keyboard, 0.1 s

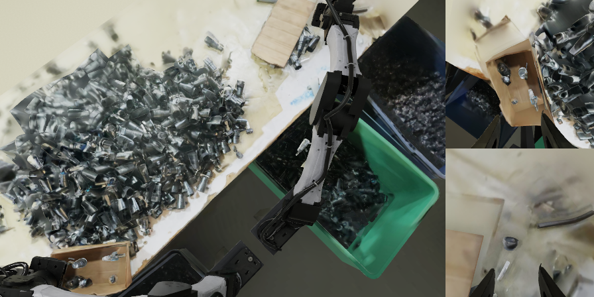R 328 931 621, 16 77 62, 97 0 -25, 43. L -381 793 -130, -21 98 3, 19 2 98, 42. Camera 993, 0 98 21, 100 0 0

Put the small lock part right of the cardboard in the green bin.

L> x1
